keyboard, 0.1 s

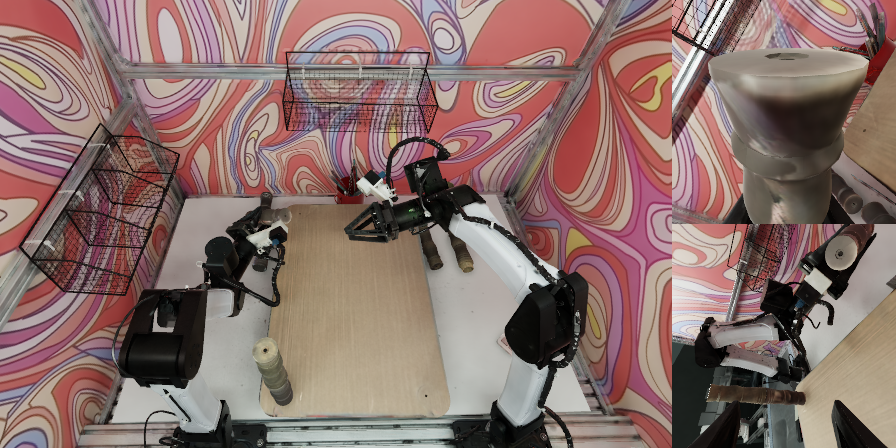R 39 576 445, -95 25 -19, 15 89 43, 66. L -180 677 577, 32 -4 95, 51 85 -14, 36. Camera 894, 0 78 63, 100 -1 0

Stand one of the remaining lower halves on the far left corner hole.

L> d9 r7 s8 i1 e1 j3 x6
